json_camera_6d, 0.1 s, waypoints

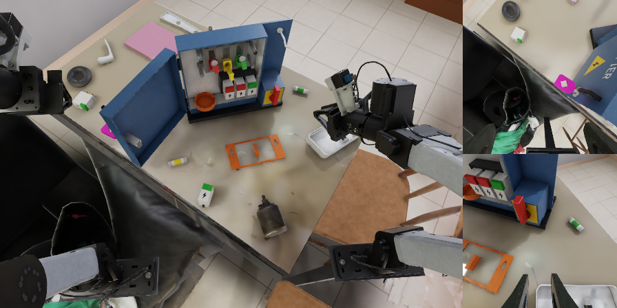R 227 -105 696, -47 -33 82, 83 -47 29, 25. L -333 -91 480, -7 0 100, 100 -6 7, 92. Camera 693, 2 -47 -88
{"right": {"position": [0.227, -0.105, 0.696], "rotation": [-0.288, -0.818, -0.498, 0.834, -0.470, 0.289], "gripper": 0.025}, "left": {"position": [-0.333, -0.091, 0.480], "rotation": [-0.060, -0.998, 0.000, 0.996, -0.060, 0.068], "gripper": 0.092}}

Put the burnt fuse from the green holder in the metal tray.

{"right": {"position": [0.214, -0.129, 0.682], "rotation": [-0.255, -0.829, -0.498, 0.877, -0.415, 0.242], "gripper": 0.025}, "left": {"position": [-0.333, -0.091, 0.480], "rotation": [-0.060, -0.998, -0.002, 0.996, -0.060, 0.068], "gripper": 0.092}}
